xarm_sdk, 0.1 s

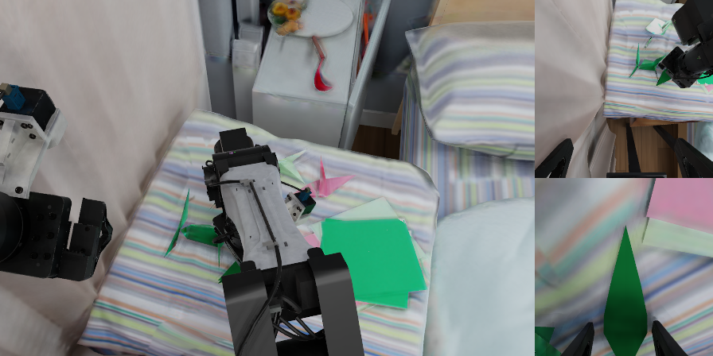R 396 23 14, 0 1 -100, -71 -70 0, 55. L 275 183 301, 47 0 -88, -1 -100 0, 95. Camera 103 -55 701, 55 9 -83, 17 -99 0
right.set_servo_cartesian([396.4, 23.1, 14.2, -179.8, 0.3, -45.5])
right.set_gripper_position(494)
left.set_servo_cartesian([274.7, 183.4, 300.6, 180.0, -28.2, -0.4])
left.set_gripper_position(850)

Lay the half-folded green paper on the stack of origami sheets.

right.set_servo_cartesian([394.0, 22.5, 9.0, -180.2, 0.5, -45.6])
right.set_gripper_position(488)
